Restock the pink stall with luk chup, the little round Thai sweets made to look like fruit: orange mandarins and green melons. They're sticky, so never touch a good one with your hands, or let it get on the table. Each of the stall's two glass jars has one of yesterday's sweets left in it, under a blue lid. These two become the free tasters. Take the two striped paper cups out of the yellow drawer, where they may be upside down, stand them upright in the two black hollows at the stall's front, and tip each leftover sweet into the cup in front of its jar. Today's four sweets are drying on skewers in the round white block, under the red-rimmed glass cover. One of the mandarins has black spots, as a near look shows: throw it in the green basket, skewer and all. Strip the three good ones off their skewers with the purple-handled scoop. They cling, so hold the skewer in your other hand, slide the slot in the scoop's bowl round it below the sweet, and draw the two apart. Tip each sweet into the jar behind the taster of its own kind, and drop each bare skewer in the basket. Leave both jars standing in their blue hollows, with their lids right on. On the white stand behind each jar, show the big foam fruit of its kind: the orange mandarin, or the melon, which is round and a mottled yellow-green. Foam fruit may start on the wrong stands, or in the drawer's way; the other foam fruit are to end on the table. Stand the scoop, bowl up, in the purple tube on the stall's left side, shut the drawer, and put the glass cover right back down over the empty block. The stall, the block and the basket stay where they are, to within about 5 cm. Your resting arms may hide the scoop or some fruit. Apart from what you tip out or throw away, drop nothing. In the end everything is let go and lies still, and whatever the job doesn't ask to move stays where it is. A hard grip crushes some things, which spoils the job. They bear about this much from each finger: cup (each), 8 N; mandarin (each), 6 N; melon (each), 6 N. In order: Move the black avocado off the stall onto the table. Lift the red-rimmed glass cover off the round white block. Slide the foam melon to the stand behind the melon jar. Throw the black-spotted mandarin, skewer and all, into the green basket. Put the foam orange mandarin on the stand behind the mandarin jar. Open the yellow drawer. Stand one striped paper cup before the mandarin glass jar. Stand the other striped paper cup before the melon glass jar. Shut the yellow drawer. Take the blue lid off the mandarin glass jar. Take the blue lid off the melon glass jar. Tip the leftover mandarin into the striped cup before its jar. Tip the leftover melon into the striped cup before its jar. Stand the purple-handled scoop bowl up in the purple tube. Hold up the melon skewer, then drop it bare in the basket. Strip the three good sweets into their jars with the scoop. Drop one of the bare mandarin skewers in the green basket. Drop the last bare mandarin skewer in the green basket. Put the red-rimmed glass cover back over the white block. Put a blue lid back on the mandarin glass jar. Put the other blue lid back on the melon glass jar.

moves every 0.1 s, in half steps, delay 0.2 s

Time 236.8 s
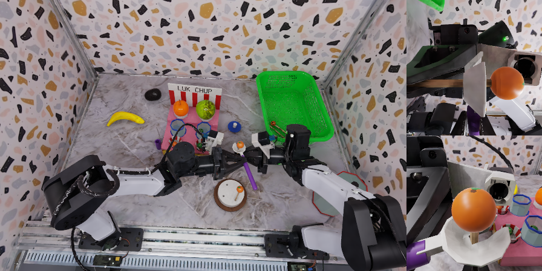C558 R528667335402516513514504599004 L534655324600500509500400504011

L500502496
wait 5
R500508498502500500500
R498516500504500500500
R498522498
R498526498
R498524498
R498522498
R498522498
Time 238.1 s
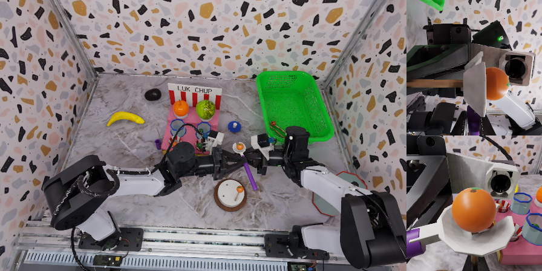C558 R528669335402516513513503599004 L534655323600500508500400504012

R498522498
R498522498
R498526498
R498526498
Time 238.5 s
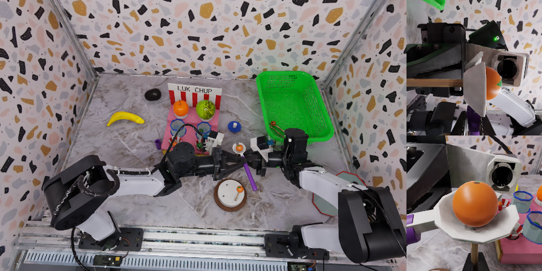C558 R528671335402515513513501599004 L534656323600501508500400504012

R496524500
R498522500
R498522500500500500500
R498522498498500498500
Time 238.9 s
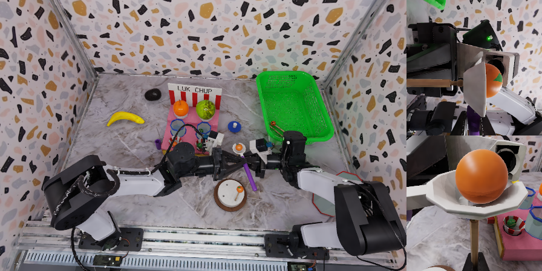C558 R528675335402515512513502599004 L534656323600501508501400504012

R498520498
R498514498
R498510496
R498508496
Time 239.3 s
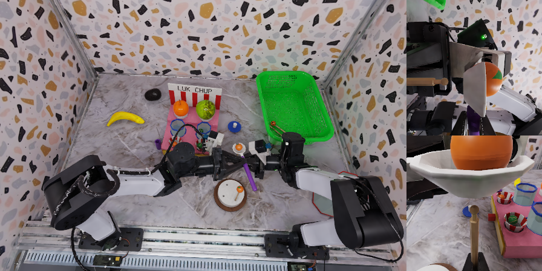C558 R528678335402516512513504599004 L534656323600501508501400504012

R498506498
R498506498
R498506498
R498506498
R498506500
R500504502
